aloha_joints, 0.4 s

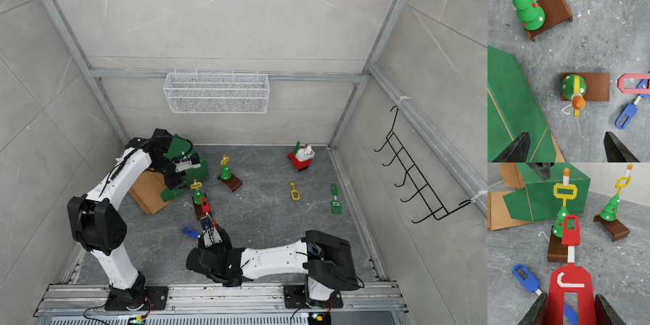R joints 82 94 54 -7 56 37, 188 53 138, 87 26 -42, 33 -94 9, 43. L joints -12 104 100 -72 20 57, 370 170 184, 14 -38 -91, -94 -33 -1, 70. Camera -124 -42 876, 65 -2 -76, -1 -100 2
[-0.202, 1.822, 1.743, -1.254, 0.351, 0.991, 0.75, 1.440, 1.647, 0.941, -0.126, 0.979, 0.642, 0.45]

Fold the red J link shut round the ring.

[-0.202, 1.822, 1.743, -1.254, 0.351, 0.991, 0.75, 1.396, 1.671, 0.975, 0.016, 0.942, 0.581, 0.00]
